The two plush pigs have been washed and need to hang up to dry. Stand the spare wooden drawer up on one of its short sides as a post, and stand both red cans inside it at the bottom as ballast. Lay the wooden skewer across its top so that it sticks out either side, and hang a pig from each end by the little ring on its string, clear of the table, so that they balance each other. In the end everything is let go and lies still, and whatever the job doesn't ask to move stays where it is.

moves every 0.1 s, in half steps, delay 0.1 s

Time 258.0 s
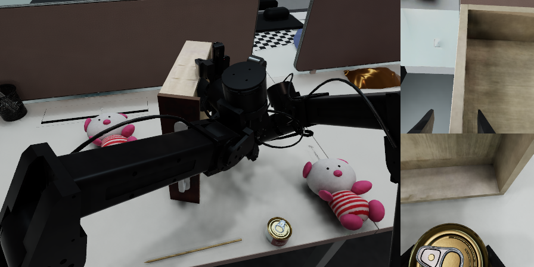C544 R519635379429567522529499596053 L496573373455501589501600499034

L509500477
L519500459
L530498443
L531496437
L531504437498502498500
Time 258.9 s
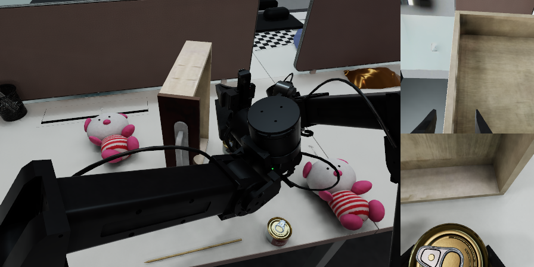C544 R519635379429567522529499596053 L506575355459503591502600497030

L535558460489528485500
L527564457483530482500
L520566455482528480500
L508562453478526479500
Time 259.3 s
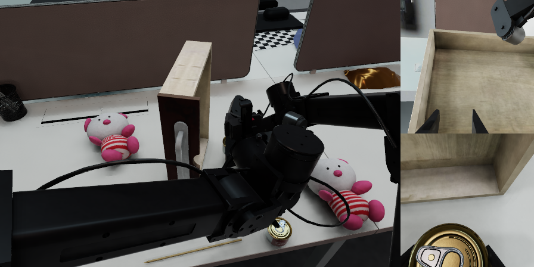C544 R519635379429567522529499596053 L511586345478515596509599487025

L500560453474524478500
L486556450470520479500
L478554448468518479500
L470552447465516480500
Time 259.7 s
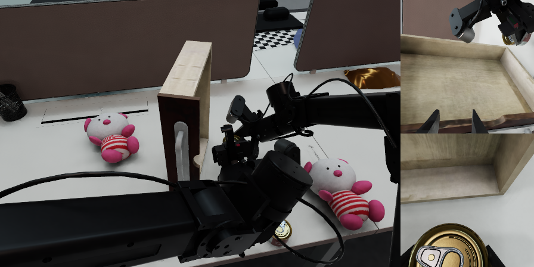C544 R519635379429567522529499596053 L510595337494530595517594471025

L466548448465514482500
L461546451465512482500
L456546454464510484500
L454544458462510484500
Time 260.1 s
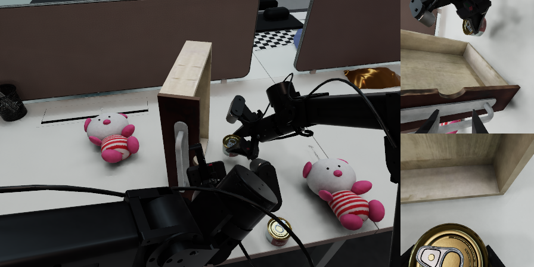C544 R519635379429567522529499596053 L504603327508550586524583450025

L452544457462510484500
L451546459462510484500
L451548461462512484500
L452550465463512482500
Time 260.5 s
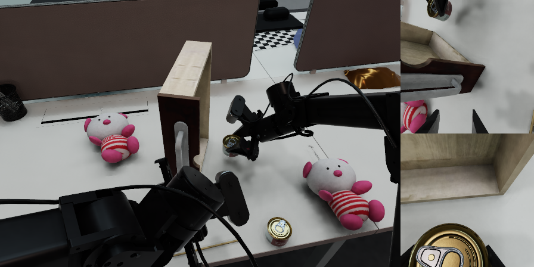C544 R519635379429567522529499596053 L492610318522568570530563429025

L454550468463512482500
L454550468463514482500
L453550470463516482500
L455552470463518480500
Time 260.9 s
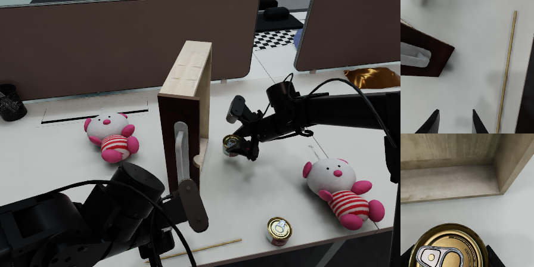C544 R519635379429567522529499596053 L482619313535578551533541415025

L457550471465518480500
L476532477476514487500
L482526478480512490500
L478526479480510490500
